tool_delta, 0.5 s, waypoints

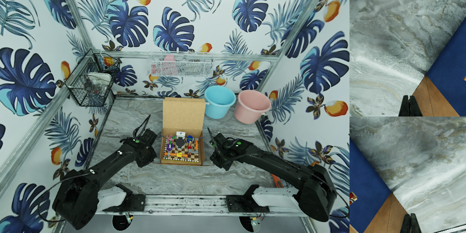R 247 760 318, -9 98 18, 80 18 -58, 3. L -115 767 330, 11 98 18, 85 -19 49, 4. Camera 854, 2 76 64, 100 -3 0

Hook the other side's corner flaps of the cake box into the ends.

R512480501486487457497 L514518500514486541496
